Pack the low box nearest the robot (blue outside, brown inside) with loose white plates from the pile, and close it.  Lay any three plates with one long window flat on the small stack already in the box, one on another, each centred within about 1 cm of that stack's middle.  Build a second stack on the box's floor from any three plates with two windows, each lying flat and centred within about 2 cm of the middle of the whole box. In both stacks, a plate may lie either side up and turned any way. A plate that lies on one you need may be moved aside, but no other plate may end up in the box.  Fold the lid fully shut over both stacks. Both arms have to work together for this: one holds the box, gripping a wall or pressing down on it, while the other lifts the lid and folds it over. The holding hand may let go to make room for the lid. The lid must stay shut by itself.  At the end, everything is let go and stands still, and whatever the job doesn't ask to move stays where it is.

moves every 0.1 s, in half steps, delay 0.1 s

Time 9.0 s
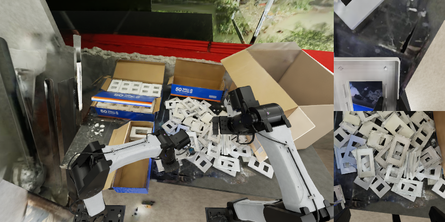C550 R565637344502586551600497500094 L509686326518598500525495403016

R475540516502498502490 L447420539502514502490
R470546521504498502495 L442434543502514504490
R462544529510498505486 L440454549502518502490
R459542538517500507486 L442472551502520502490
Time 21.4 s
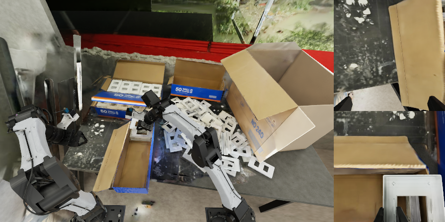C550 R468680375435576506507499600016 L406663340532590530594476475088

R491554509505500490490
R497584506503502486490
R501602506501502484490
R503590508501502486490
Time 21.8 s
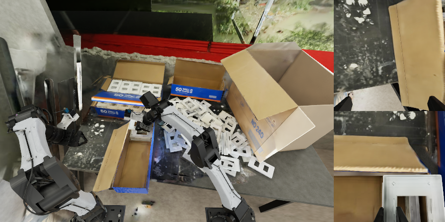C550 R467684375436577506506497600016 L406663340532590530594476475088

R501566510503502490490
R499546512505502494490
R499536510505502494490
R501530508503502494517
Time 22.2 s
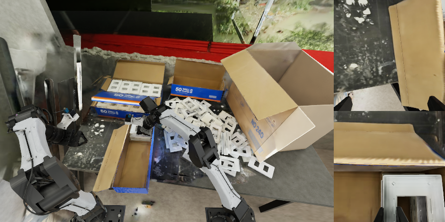C550 R467692375439579506506497600016 L406663340532590530594476475088

R501526506501502494517
R502526504501502494515
R504528504501502492500
R504528502499502492500
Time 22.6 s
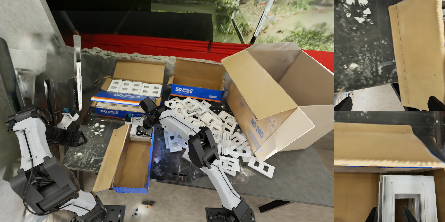C550 R467692375439579507506496600031 L406663340532590530594476475088

R504528502499502492500
R506498501497504492500 L517504511500510504494
R506468499497508492500 L534506519501522506494
R506446499495510492500 L542508524499526508495
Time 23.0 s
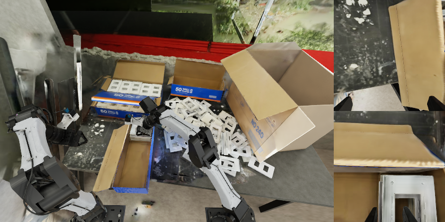C550 R466690376439579507506496600031 L408663341532590529593476471085

R516434499497514492500 L544512524499528508489
R528440496495520492500 L538516523497528510489
R540450493493524489500 L536518525497530512493
R538450493495522490500 L526520520497524512500
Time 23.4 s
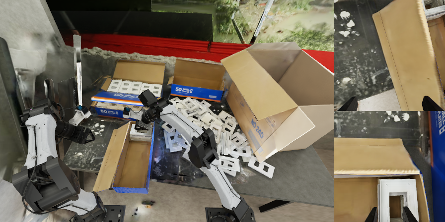C550 R467681376439579510511496599031 L417663345534591525588479457075

R558444501499528494518 L526520524497526512489
R579444509504534498518 L529520528497528514489
R597452512504540498510 L537522531495532514493
R573456528508534501500 L522518526497524512500
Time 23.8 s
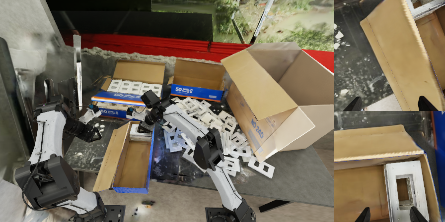C550 R477677371444582512521500598049 L424665349535592520581481444066

R571468534510536503515 L520518526499524512489
R575484526506536499514 L525518528499526514489
R592494514502538496508 L533518533499532514493
R570478520506532499500 L527516528499526512500
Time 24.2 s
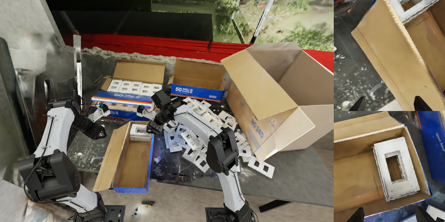C550 R489677372448583520536500593063 L430666353534593515573484434057

R572476520508532499514 L525518528499526514489
R578482515506532499514 L531518529499530516489
R585494509504534496508 L537520535499534516494
R593498512502538496511 L543522536497536516489
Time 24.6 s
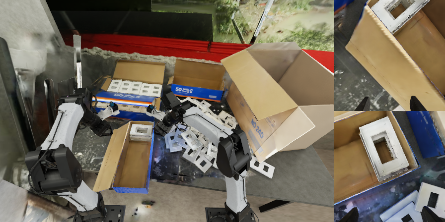C550 R500677372452584526547500588077 L437667357532594511563487423047

R594498514504538496511 L541524537497536516489
R589500510502536496506 L539522533497534516493
R591504510501538494500 L541524531497536516489
R591508510501540494500 L543524530497538516489
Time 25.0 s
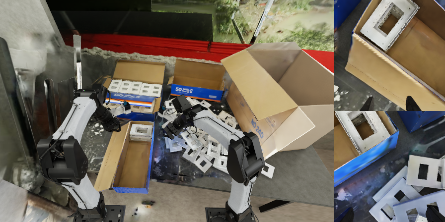C550 R513680371458585530560501580087 L445669364530595507548491413034

R585510509501538494500 L539524529495536516493
R587514510501538494500 L541526529495538516488
R589516510503538494500 L542526526495538516489
R585516509503536494500 L538526523495536516494
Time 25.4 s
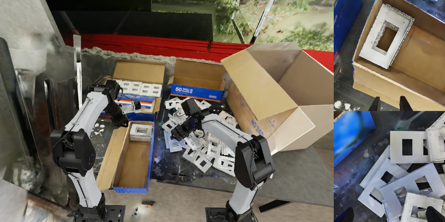C550 R526685370466588534573502569087 L454670371526596503531495405020

R585512511503538492500 L546530526494542519490
R583508513503538494500 L549534528494544521490
R565502514505530494500 L534532519494536519494
R543496512506520495500 L521548508491532517500
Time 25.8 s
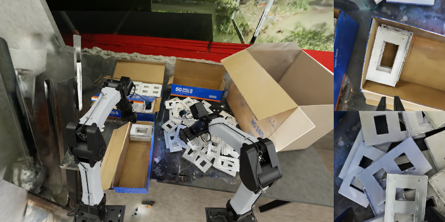C550 R538689369473589537582501557087 L464672377522598500512497401011

R521488512508512495500 L506552501491528517500
R515488509506510495500 L505554508493526517500
R515488507506508495500 L501548506495520514500
R514488505506508495500 L500544504497518512500
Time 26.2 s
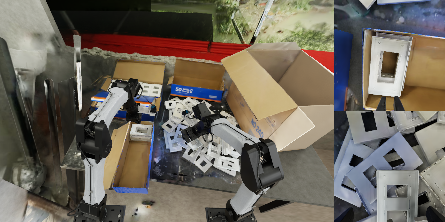C550 R538689370474589538583500555087 L466677378517598495501495400011

R514488505506508495500 L496540502499514510500
R514488505504508496500 L492544501497512510500
R512490505504508496500 L492548499495510510500
R512490505504506498500 L492546499495510508500
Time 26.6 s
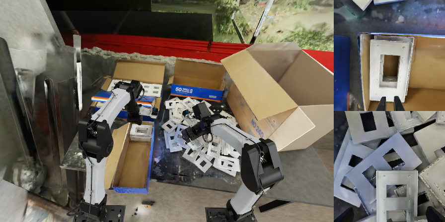C550 R539688370475589539584500555087 L467680378516599496496496400011

R512490505504506496500 L492548497495510508500
R512490505504506496500 L492548497495510510500
R512490505504506496500 L494544497495508510500
R512490505504506496500 L494536497495506508500
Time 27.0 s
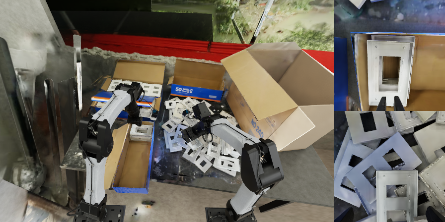C550 R539688370475589539584500555087 L467682379515599496493497400011

R512490505504506496500 L494532495493504509500
R512490503504506498500 L492532495493504509500
R508490503504506498500 L491530493493504509500
R506492501 L492530495493504509500
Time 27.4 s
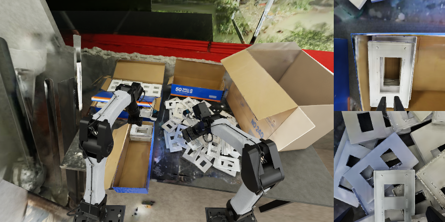C550 R539688370476589540584498554087 L467683379515599496493497400011

R506498501 L491530493493504509500
R504500500 L491530493493504509500
L491530493493504509500
L491530493493504509500
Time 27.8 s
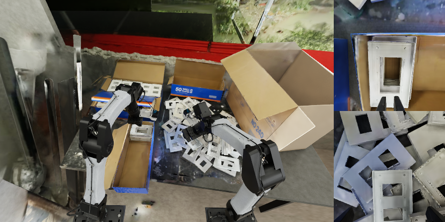C550 R540687370477588541585498553087 L467683379515599496493497400011

L491530493493504509500
L491528493493502507500
L494526495493502507500
L494524495493502507500
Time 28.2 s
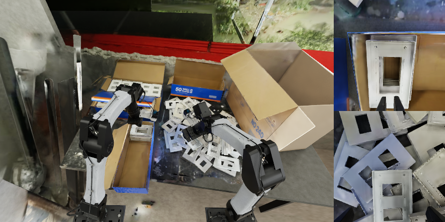C550 R540687370477588541585498552087 L467684379514599496492497400011

L494522495495502506500
L494520495495502506500
L495518494494502505500
L495518494494502505500
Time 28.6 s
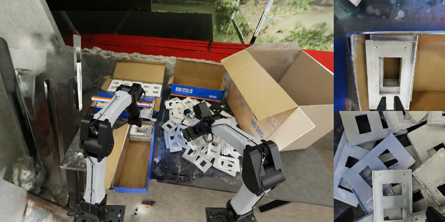C550 R540687370477588541585498552087 L467684379514599495492496400011

L495518494494502505500
L495518494494502505500
L495518494494502505500
L495516494496502504500
L495512494
L498506496
hold
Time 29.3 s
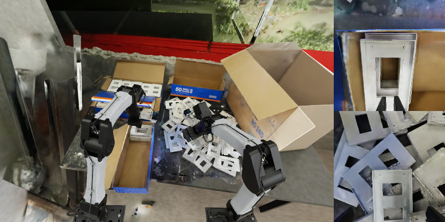C550 R540687370477588541585498552087 L466686378513599493492494401011

hold
hold
L500516500500500502490
L498532500500500502490
L494548503
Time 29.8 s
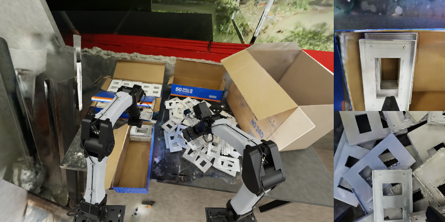C550 R540687370477588541585498552087 L466688378512599493491494401001

L491550507
R498530504501494506500 L489540511
R497560510501488512500 L487532513504496500500
R495578512501486514500 L487524513
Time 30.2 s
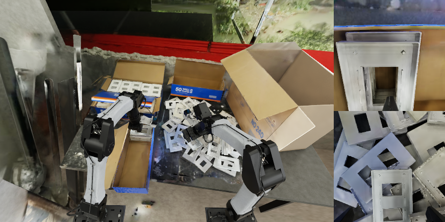C550 R541690370476588541585499552087 L465696377511599491491492401000

R485570515501486514500 L481516514504494500500
R477562516503488510500 L477510514502494500500
R477548514503490508500 L475504512502492500500
R479540510503492506500 L475502512502492500500
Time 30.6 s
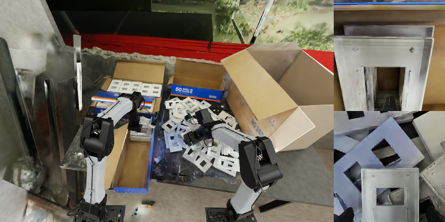C550 R541698371472587540584502554087 L464697378511599493492493401000

R484534505498494504465 L481500508
R486530499496494502465 L484502505
R488526497496494502481 L488502503
R488526497496494502486 L490500503
